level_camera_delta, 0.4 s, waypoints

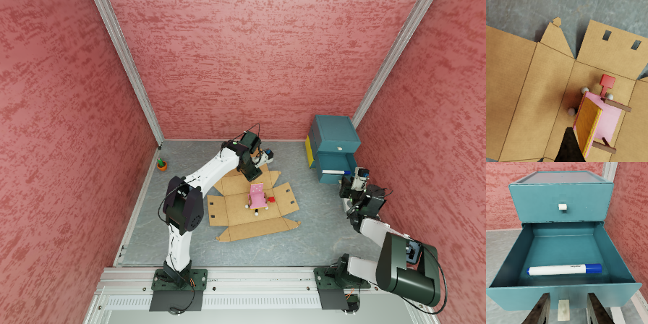R 474 707 490, 9 25 96, 100 -1 -9, 33. L 65 700 502, 37 90 21, 49 0 -87, 0. Camera 869, 1 77 64, 100 -2 0

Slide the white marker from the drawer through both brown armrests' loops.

R498468503478477482501
